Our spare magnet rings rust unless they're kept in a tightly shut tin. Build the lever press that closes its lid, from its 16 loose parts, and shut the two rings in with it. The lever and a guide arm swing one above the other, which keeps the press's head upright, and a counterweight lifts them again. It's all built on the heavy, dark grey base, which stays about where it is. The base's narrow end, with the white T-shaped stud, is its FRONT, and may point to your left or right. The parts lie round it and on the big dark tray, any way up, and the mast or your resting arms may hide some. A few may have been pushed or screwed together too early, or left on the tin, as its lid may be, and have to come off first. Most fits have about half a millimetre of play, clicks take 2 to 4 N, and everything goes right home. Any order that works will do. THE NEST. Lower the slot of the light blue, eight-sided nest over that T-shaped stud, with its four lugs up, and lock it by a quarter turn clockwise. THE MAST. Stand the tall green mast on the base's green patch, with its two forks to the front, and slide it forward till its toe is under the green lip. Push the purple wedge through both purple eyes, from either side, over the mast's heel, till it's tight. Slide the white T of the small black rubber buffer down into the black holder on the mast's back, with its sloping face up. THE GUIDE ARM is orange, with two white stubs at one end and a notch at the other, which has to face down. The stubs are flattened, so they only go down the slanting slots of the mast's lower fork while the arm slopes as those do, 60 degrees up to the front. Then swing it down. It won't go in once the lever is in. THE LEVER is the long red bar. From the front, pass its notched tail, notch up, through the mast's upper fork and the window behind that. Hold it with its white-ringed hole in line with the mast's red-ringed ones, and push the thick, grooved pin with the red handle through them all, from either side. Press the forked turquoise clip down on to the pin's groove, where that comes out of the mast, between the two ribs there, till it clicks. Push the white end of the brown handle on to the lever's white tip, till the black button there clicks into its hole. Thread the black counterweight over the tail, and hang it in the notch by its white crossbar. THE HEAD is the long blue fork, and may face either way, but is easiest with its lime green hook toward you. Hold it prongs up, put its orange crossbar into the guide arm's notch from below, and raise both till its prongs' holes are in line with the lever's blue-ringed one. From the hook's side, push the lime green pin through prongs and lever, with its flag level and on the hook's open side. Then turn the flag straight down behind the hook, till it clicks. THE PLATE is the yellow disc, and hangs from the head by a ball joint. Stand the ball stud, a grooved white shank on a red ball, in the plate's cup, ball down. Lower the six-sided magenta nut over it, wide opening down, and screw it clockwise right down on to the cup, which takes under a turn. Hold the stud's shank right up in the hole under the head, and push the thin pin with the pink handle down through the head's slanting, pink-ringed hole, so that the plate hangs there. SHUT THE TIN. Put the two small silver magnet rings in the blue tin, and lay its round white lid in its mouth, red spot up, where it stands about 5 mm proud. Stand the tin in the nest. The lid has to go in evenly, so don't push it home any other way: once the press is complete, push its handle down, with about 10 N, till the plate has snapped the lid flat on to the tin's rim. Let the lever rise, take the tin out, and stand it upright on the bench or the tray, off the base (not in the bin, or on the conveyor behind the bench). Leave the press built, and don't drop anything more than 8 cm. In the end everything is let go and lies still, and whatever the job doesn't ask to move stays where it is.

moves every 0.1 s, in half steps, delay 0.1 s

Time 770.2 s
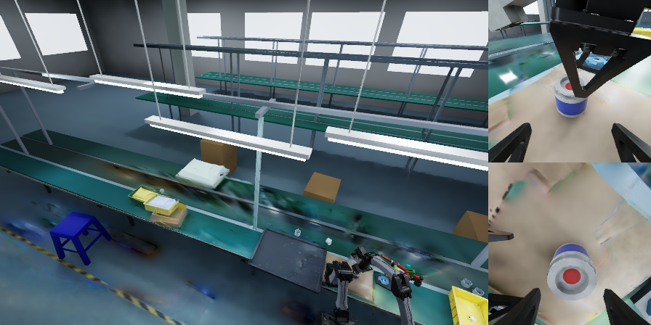C532 R720915508498599516597498525070 L702921507596518523523500403089

R521368448500484513489
R530372423502476514494
R529382410504470515500
R531412404506466512500
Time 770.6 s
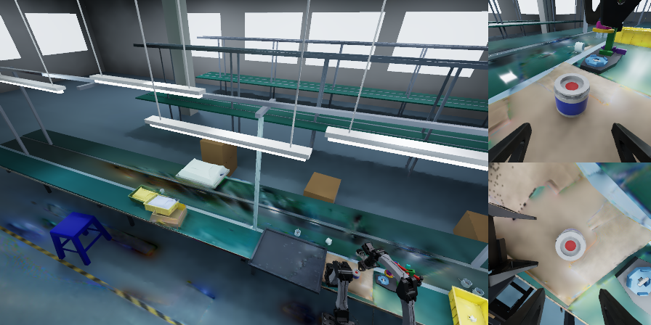C532 R723896502492598519596502529060 L702921507596518523523500403089

R532444402507466508500
R530472415506468505500
R537486426509472502500
R546490434514476498500
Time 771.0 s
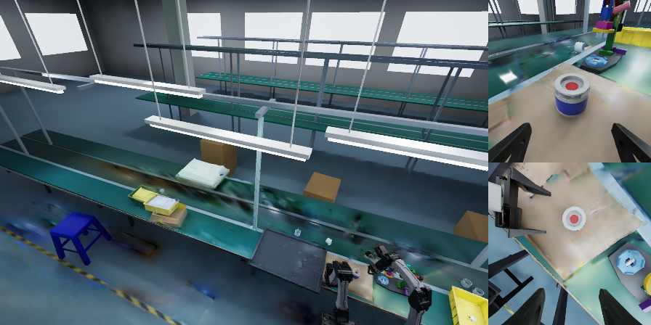C532 R729885488486597522591504541060 L702921507596518523523500403089

R555492436516478495500
R539490461518482496500
R543492475523486492500
R553498479523490489500
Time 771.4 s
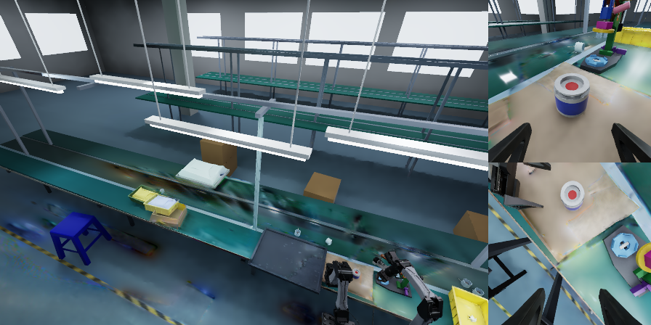C532 R737882476486596524588501547060 L702921507596518523523500403089

R569502471523494485500
R557496483523494485500
R562490486523498482500
R570490487521502478500
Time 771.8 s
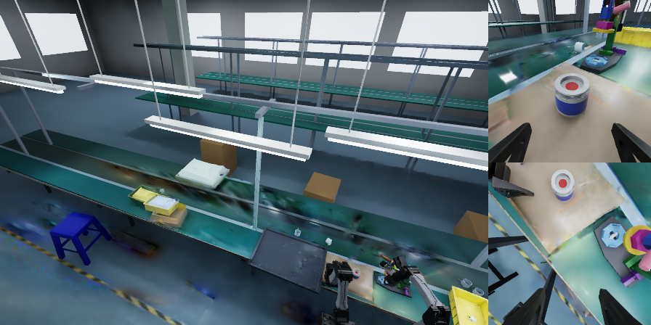C532 R746881470489595531588494547060 L702921507596518523523500403089

R577494483519504477500
R572492483518506476500
R563492489517504477500
R554494495514504481500
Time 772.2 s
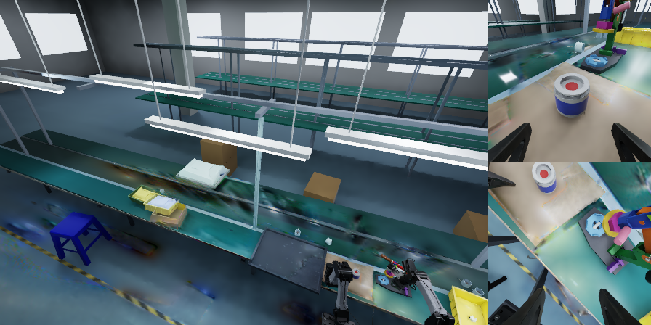C532 R755879465498593537589485542060 L702921507596518523523500403089

R542498501512502484500
R535498503509502484500
R530498503508502486500
R532498501508502486500
